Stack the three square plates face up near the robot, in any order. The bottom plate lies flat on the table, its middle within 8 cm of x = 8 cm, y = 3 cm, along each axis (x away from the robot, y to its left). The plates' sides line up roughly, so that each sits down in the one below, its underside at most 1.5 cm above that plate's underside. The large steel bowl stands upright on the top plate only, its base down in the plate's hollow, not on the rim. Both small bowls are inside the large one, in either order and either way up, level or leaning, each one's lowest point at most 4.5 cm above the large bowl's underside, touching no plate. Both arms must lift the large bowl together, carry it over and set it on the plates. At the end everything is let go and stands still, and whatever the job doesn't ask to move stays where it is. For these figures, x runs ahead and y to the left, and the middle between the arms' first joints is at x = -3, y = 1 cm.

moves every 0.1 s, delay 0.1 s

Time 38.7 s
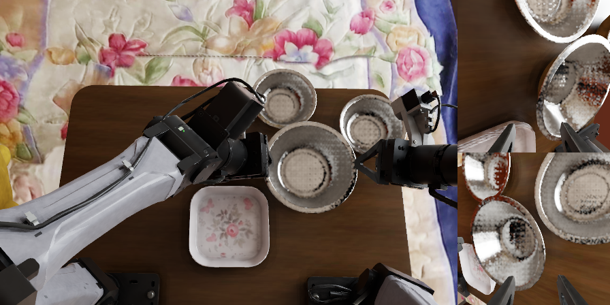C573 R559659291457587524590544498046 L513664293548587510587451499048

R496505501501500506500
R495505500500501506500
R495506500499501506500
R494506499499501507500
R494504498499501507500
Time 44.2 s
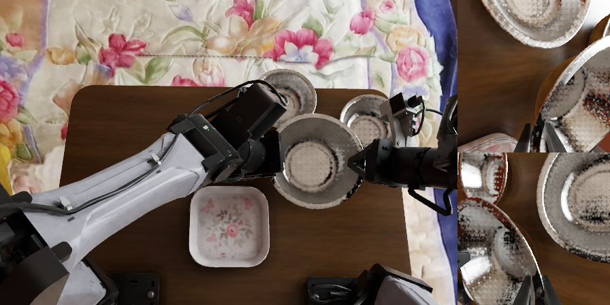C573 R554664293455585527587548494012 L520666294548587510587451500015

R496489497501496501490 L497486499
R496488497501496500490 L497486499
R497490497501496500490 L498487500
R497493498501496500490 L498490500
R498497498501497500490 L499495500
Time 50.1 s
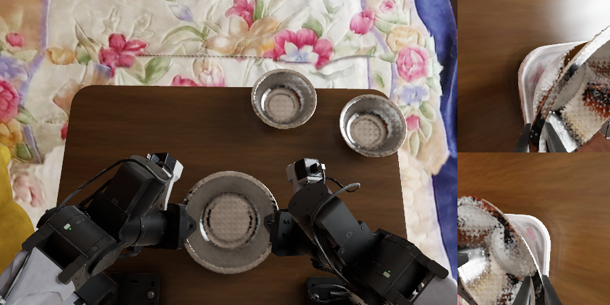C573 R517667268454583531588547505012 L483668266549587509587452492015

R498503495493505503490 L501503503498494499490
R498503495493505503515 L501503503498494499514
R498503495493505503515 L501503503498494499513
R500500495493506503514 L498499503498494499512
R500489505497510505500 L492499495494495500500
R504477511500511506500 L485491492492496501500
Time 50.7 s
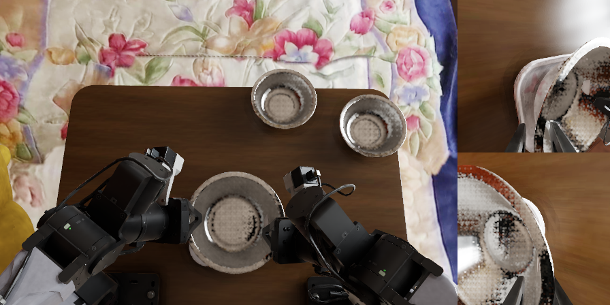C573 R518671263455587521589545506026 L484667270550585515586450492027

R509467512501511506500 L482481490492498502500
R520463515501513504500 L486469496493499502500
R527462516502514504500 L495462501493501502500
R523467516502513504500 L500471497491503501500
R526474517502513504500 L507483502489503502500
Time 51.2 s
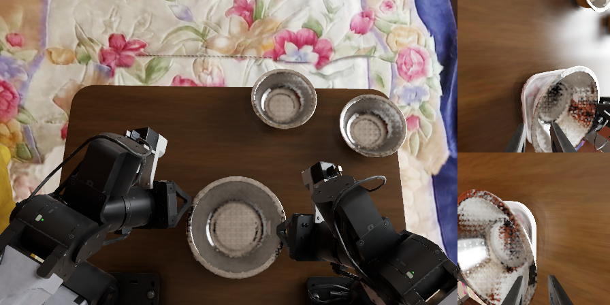C573 R526664265456587523589546498027 L481655278550584521587451494027

R530480518502513504500 L511493507488502502500
R536480523503516504500 L517491515489502501500
R525479521505511503500 L515490511492501500500
R523480522505508503506 L517490516495501498508
R525482525505508502506 L519492520496501498508
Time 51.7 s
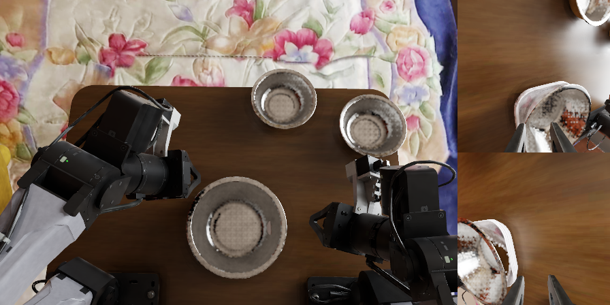C573 R538663267458587524588546486029 L485654286546588515589454497031

R536483532505514501500 L523495528495501499500
R530483529506512500500 L521495522495501499500
R531483531506511499500 L521495523496501498500
R534484533506512499500 L521497524496501499500
R541484537505516499500 L524500529495500499500
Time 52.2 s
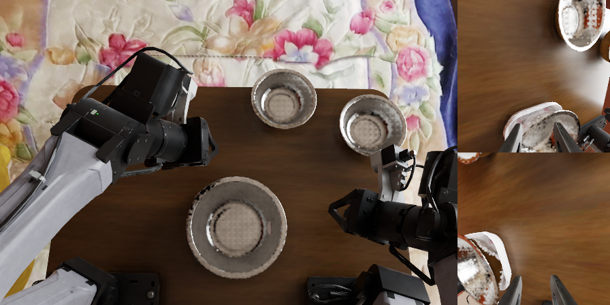C573 R548662273458587526585547476032 L492654299546588514589454497035

R537486534505515498500 L520501522495501499500
R539485536506514496507 L519505522496500500507
R543485539507515495507 L519509522495500500507
R550484544507518495500 L523513527495500500500
R545486540507517494500 L518512521495500500500
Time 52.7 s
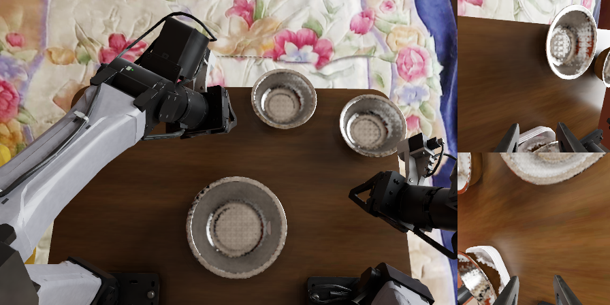C573 R558662279458587525580548465038 L499658313545588514589455496041

R546487540507518494500 L518513520495500501500
R549488540506519494500 L518514522495500501500
R555488542505520494500 L521517526495500501500
R550489538505519493500 L517516519495500501500
R545492537504519493506 L513513511495500501505
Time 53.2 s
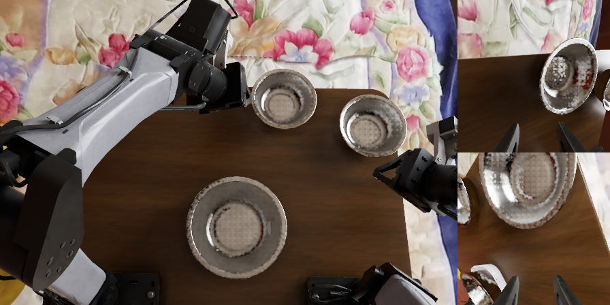C573 R569662288461587529577548458038 L506664325545588514589455496041

R539496535503520493506 L509508505495500501505
R538498534503520494500 L508507503495500501500
R537498533503520493500 L507507501495500501500
R537496531503520493500 L506508499494500502500
R535493528503518493500 L505507496494500502500
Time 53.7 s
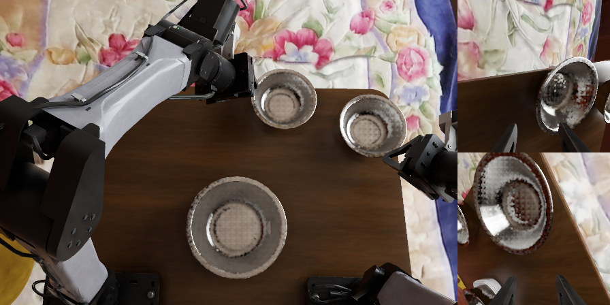C573 R574665293463588531573548452043 L508666330545588515589455496045

R531493526503517493500 L504506494494500501500
R529494525503516493500 L503506492493500501500
R527496525503516493500 L503505491493500501500
R527497526503516493500 L503505491493500501500
R526497525503516493500 L503505491493500501500
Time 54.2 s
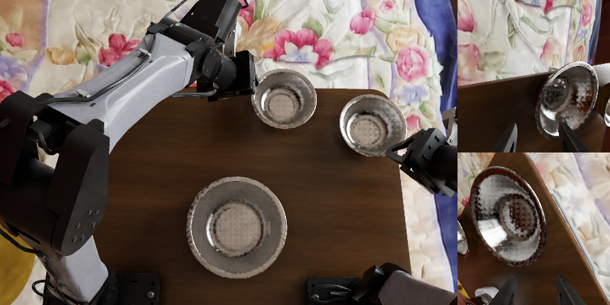C573 R575667296465588532572548449043 L509666331545588516589455495045

R526496522502516493500 L502505490493500501500
R525495520502515494500 L501505489493500501500
R525494518502514494500 L501503489494500501500
R524493517503514494500 L502501492496500500500
R524492517503514494500 L502500495
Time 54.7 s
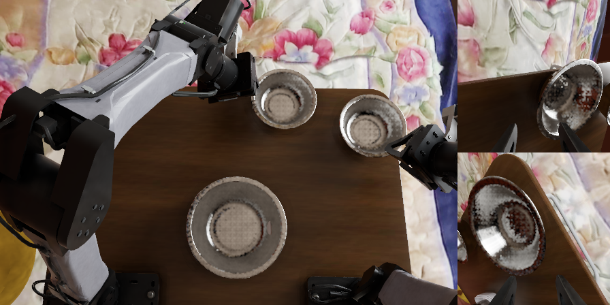C573 R576668298466588533571547447043 L509667329544589511590456497045

R524492517503513494500 L501500498
R521492515503512495500
R517493512502510497500
R511495508501508499500
R506497503500506500500
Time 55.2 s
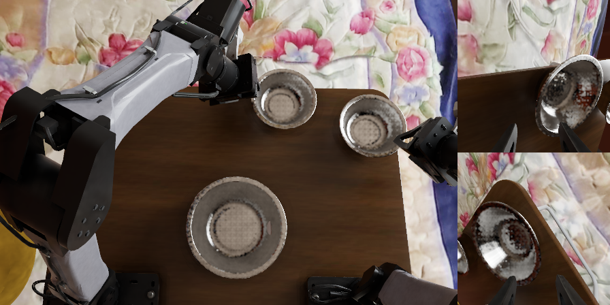C573 R581666302474589537570544444043 L509667328544589510590456498045

R502499501500504501500
hold
hold
hold
hold
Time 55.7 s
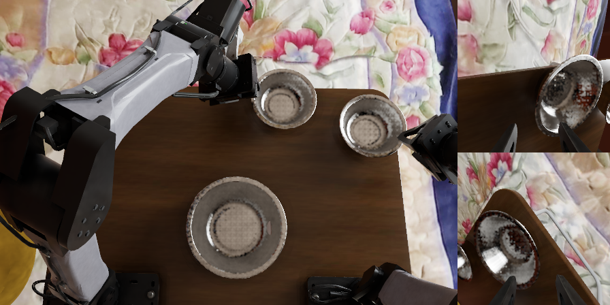C573 R582666302475589538567544441043 L509667328544589510590456498045

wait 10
R498505501 L502504501
R497510503 L504508502
R496515504 L506513501
R493519505 L508519500
R493521506 L508522498
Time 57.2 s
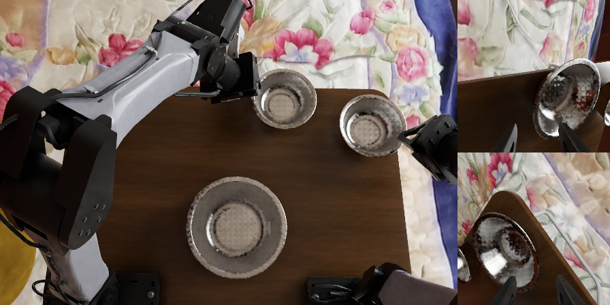C573 R582668303476589539568544441043 L511668330545588512589455498045

R492520507 L508522497
R493517506 L507517498
R494514506 L506514500
R495511504498501501494 L504511500500499501492
R496510502498501501494 L502510500500499501493
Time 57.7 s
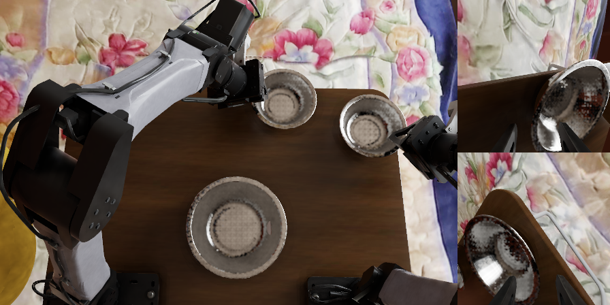C573 R580671305475588539568545442042 L513673329546588511589454497043

R497509500 L500508499500499502495
R497508500 L500508499
R496508499 L499508498
R496508499 L499508498
R497507498498500501487 L498508499499500502488
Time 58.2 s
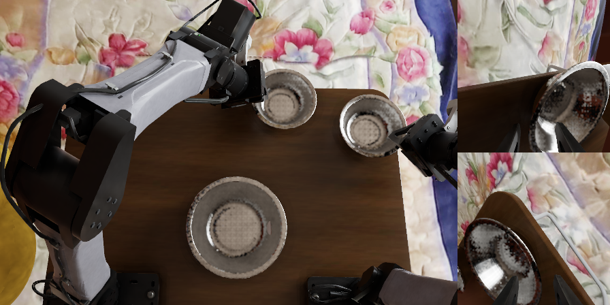C573 R579672305475588539567545441039 L514673329546588511589454498038

R499505498498500500487 L498506499499500502488
R500502499499500500493 L498503500500500501493
hold
hold
hold
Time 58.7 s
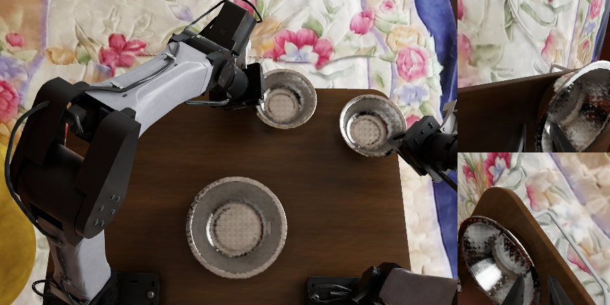C573 R579673305474589538567545441026 L513675329544589511590456498027

R501500500500500499473 L500498500500500500473
R500500500500500499473 L500498501500500500473
R500501500500500499489 L500499500500500500489
R501501499500500499489 L499499500500500500489
R501501499500500499489 L499499500500500501489
R501496499 L499494500
R501491499 L499489500
R500479499 L499477499
R500467499 L500466500
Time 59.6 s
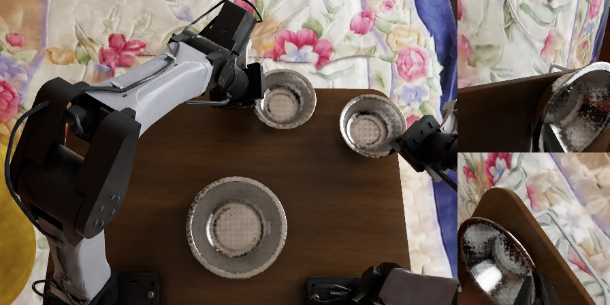C573 R579673305474589538567545441011 L513675328544589510590456499012

R500457500 L501456501
R500451502 L503448502502500498490
R498462500 L503454501503500497490
R496475497 L502463500503500497490
R494485496 L501472499503500497490
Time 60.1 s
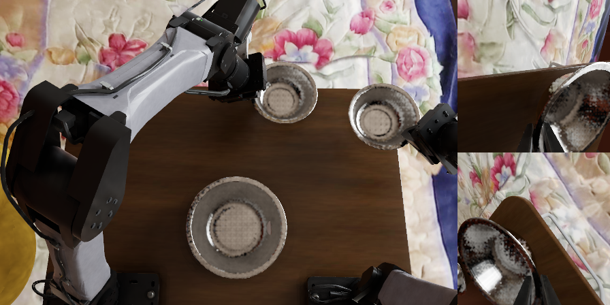C573 R580663306477589539568543441011 L513667329542590509591458500012

R496487498 L502477500503500497490
R497486500 L503476502503501497490
R498486501 L504476502504501496490
R498486502 L504478503504501496490
R499489503 L504483503503501497490
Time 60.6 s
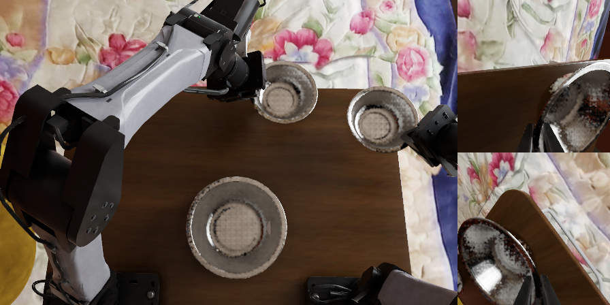C573 R580661305476590537568543440011 L513664328542590510591457499012

R498494502 L503491502
R498498501 L502499500
R498500501 L501503498
R498499501 L500503498
R499499502 L501503498
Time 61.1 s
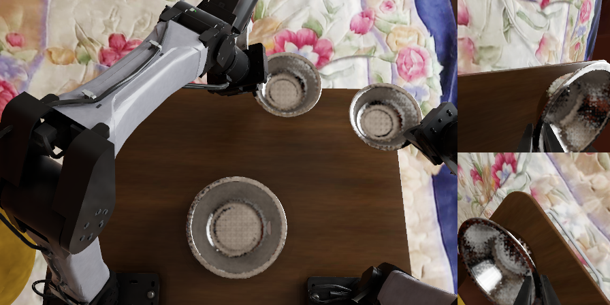C573 R579660305476589538568543440011 L513660329544589511590456498012

L501503499
L500503500
L500503500
L500503500
L500503500
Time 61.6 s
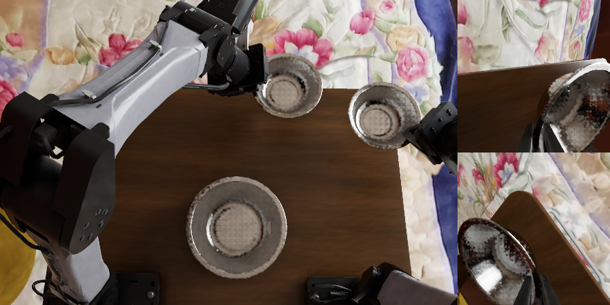C573 R579660305475589539567544441011 L514660329544589511590456498011

L500503500
L500503500
L500503500
L500503500
L500503500
L500503500
L500503500
L497500492
R500501499 L495496483
L492491470
L490481461
L491470458503499498490
L494473471503498498490
L491480470502497499490
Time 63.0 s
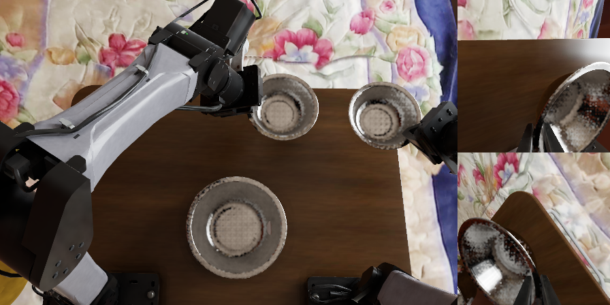C573 R579660305475589539567544441011 L511656316545589509589455496011

L488487466500497500490
L484488457499497501490
L488485466500497500490
L487487466501497500490
L483494463500496501490
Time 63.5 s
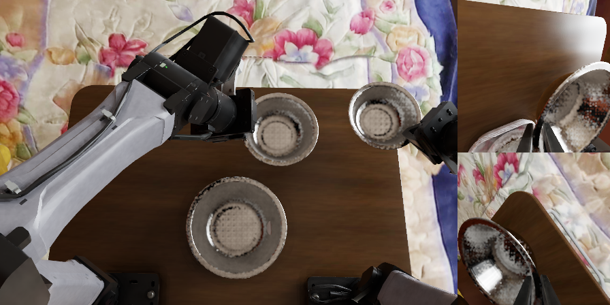C573 R579660305475589539567544441011 L508651304546588509589454496011

L480499456499496502490
L483497466500496502490
R498500498 L483498467500496502490
R495499497499499500490 L481501465500496502490
R494499495 L478505458499496503490
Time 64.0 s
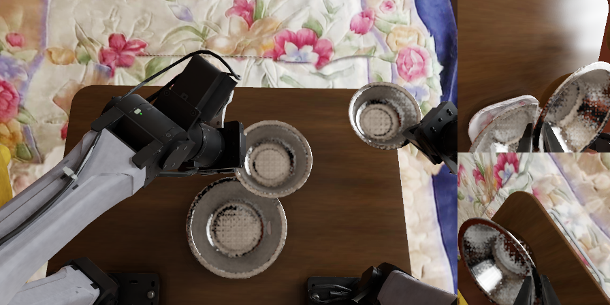C573 R579660305475589539567544441011 L503651289547588508588453496011

R494498495 L481503467500496503490
R492497494499498500490 L481506469500495502490
R490497492 L478511468500495503490
R489498491499497500490 L477514467500495503490
R482496487499495500490 L479516471500495502490
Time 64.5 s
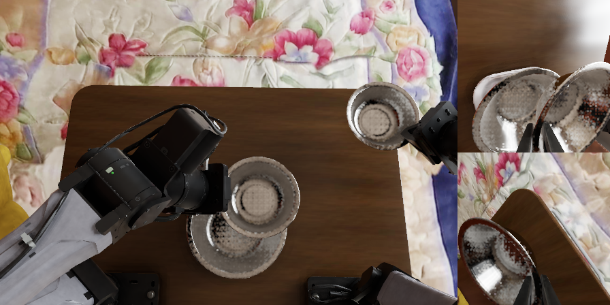C573 R578658305475589539568545442011 L497652273546588506589454495011

R475494482498494500490 L480521475500495502490
R469494476497492501490 L483530483500495503490
R467494474497492501490 L489534492501495502490
R467496472496492501490 L496532502503495500490
R466496472496492501490 L501527507505495498490
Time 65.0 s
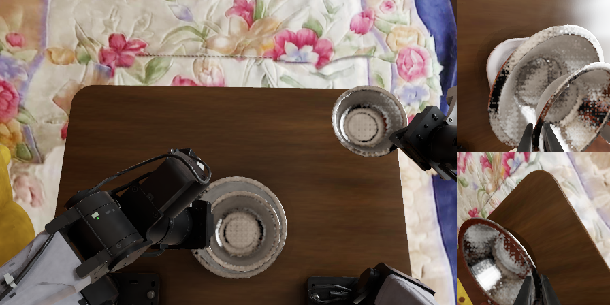C573 R568653300472588538574545450011 L491664264543590502590457498011

R467496471495492501490 L504518510506496497490
R468497471495493501490 L504512510506497497490
R469500471495493501490 L504506510505497498490
R469502470494493501490 L502505508504497499490
R470503470494494500490 L500504507503497500490
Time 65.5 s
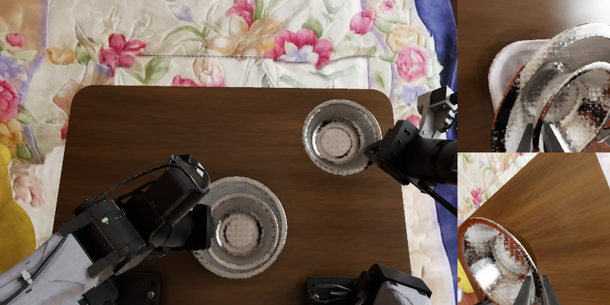C573 R555649292467588534580546460011 L492668265545589505589455498011

R470504471494494500490 L499504506503497500490
R472506472495495499490 L500503505503497501514
R474508472495496498490 L501502505503496501507
R475509473495496498490 L499499504502497501507
R476509475495497498490 L496496504502497501500
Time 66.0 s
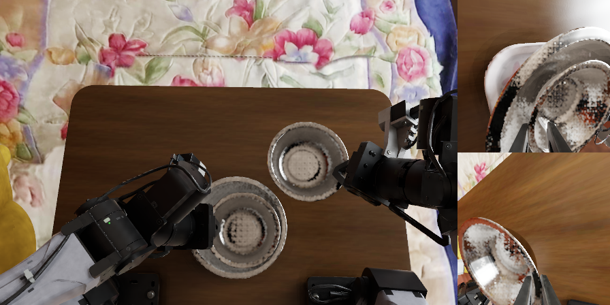C573 R540648283461588528583547470011 L493668265545589506589455498019

R477509477495497497490 L490485505502497501500
R478509478496498497490 L484475505502498501500
R481509481497499497490 L475466510502498500507
R485508484498500496490 L468464513502499500507
R489508490499502496490 L467472508
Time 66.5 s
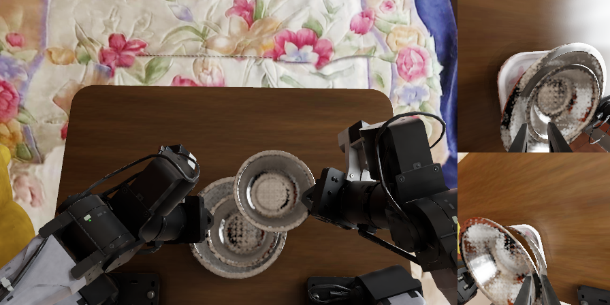C573 R528648273458589519586546478011 L487659271546588512589454502025

R486509490500501497490 L465478504499505503507
R482510490501500497490 L464480503499507502507
R477510490502498498490 L462480506499507502500
R484507499503501498490 L475486500498508501500
R485513502504502499490 L481489496498509501500
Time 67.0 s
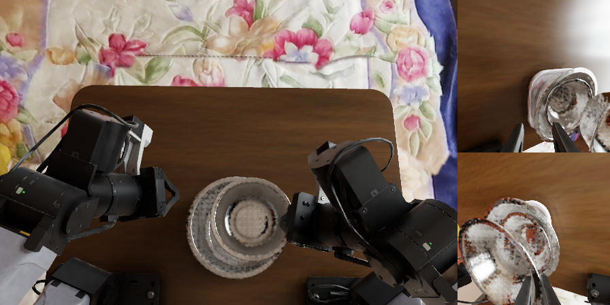C573 R520650264458590511589544486011 L473651278543589514590456505032

R484519502504502499490 L485490495497508500500
R486518503505501499490 L487490497498505499500
R489519507505502500490 L493492496499505499500
R493520513506504500490 L500495492499505499500
R495523512506504500490 L501496492498504499500
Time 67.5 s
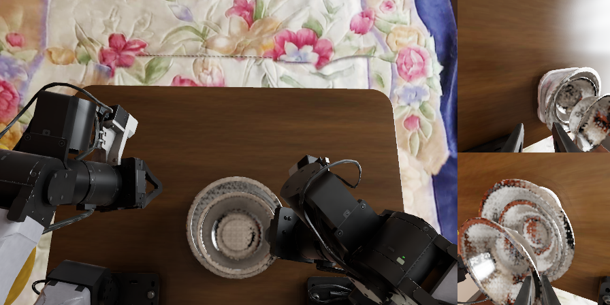C573 R516656261458590510589544486011 L469650279543589511590457499032

R496517512506503500490 L501495494498502499500
R496513512506503500490 L501495494
R496511513506502500490 L501496495
R497513511506502500490 L500498497
R498514510505502499490 L500499498
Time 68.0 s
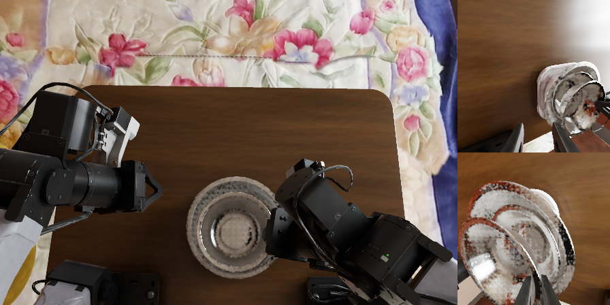C573 R515661262458590511589544486011 L469649277544589509590456498032

R499512510505502500490
R498511511505502500490
R499512510505502500490
R499510510505501499490
R499507509505501499490
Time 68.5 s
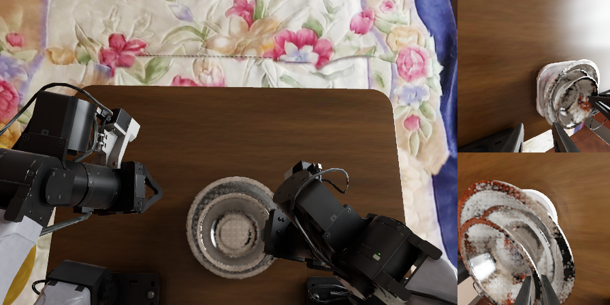C573 R515664262458590511589544486011 L469649277544589508590456498032

R499505510505502499490
R500504509505502499490
R500504509505502499490
R500505509505502499490
R500504508504501499490
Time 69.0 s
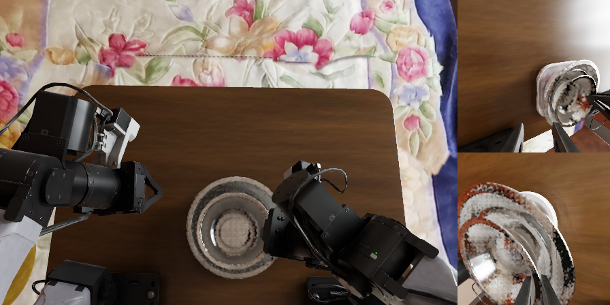C573 R515665263458590513589544486011 L469649277544589508590456498032

R500502505503501500490
R499500503
hold
hold
hold
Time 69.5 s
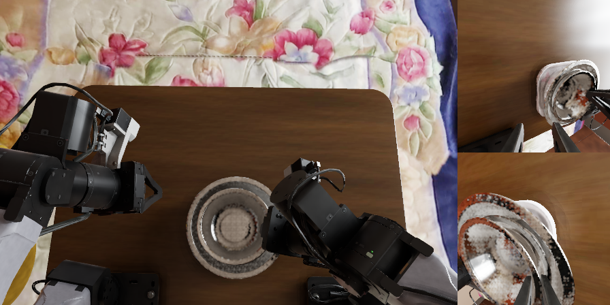C573 R515666265459590516589543486011 L469649277544589508590456498032

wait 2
R499500499499500500514
R498499499500500500507
R499496500500500500507
R503493499
R509483500
